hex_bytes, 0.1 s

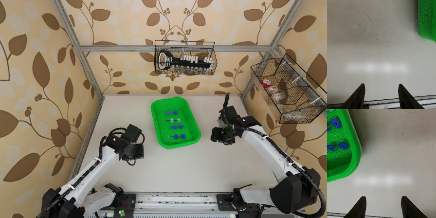R 283 717 381, -14 96 24, 98 17 -11, 51. L -136 751 312, 17 96 24, 98 -19 8, 50. Camera 882, 0 77 64, 100 0 0

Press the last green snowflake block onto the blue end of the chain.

8008008007FB7F880379180080080080080080077E
